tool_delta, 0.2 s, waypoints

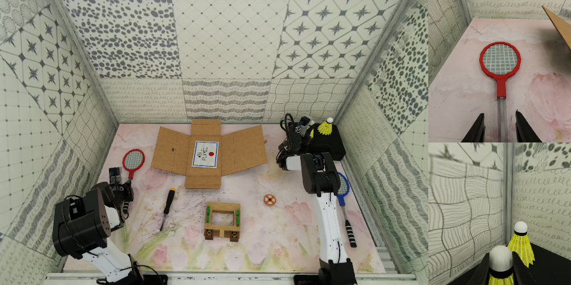R 440 751 731, 74 -18 65, 66 -1 -75, 24. L -373 828 473, -7 45 89, 100 0 8, 34. Camera 882, 0 77 64, 100 0 0

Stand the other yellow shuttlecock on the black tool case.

R502500501500501500497 L500500500500500500499
